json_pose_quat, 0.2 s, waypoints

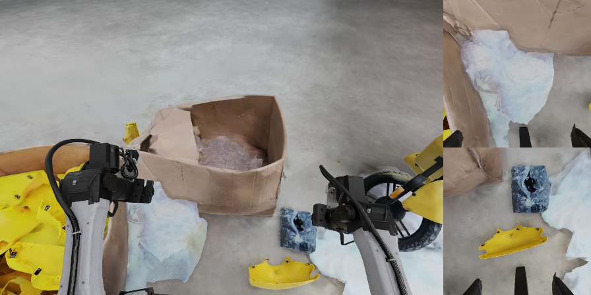R 262 -293 537, 37 -6 -93, -18 -98 -1, 57. L 279 309 621, 46 -1 -89, -1 -100 1, 92. Camera -41 24 1194, 67 4 -74, 6 -100 0
{"right": {"position": [0.262, -0.293, 0.537], "rotation": [0.012, 0.977, -0.091, 0.191], "gripper": 0.057}, "left": {"position": [0.279, 0.309, 0.621], "rotation": [0.004, 0.971, -0.002, 0.239], "gripper": 0.092}}

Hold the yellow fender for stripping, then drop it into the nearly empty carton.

{"right": {"position": [0.251, -0.291, 0.505], "rotation": [0.031, 0.968, -0.167, 0.187], "gripper": 0.056}}
